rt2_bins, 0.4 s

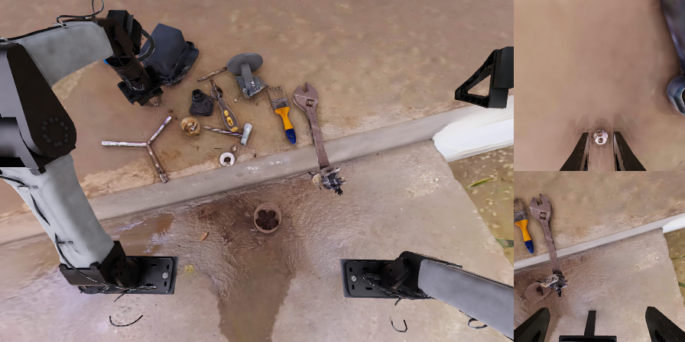R 273 -345 531, 45 1 -89, -1 -100 -1, 90. L 476 322 264, 19 8 -98, 62 -78 6, 24. Camera 44 2 786, 37 1 -93, 2 -100 -1

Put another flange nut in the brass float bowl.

0 128 128 128 128 128 128 4 126 128 124 128 130 127 209
